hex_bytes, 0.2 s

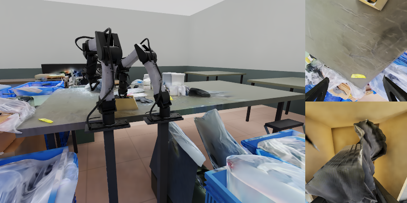R -225 284 1149, -10 99 -3, -24 1 97, 55. L -395 149 995, -29 92 27, 63 40 -67, 92. Camera 344, 0 25 97, 100 0 0

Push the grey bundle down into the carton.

800800800800800800C68800800800800800800000
